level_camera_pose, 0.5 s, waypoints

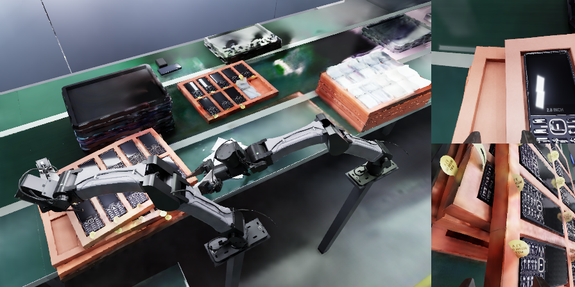R -78 870 598, -89 46 -6, -42 -73 54, 47. L -506 827 534, -51 64 57, 80 12 59, 31. Camera 1004, 0 75 67, 100 0 0
R480717400411546494458427554047 L374707384449564557580512559031

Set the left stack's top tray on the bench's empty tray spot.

R481720399409541491461425553048 L367713391439560551577529557031
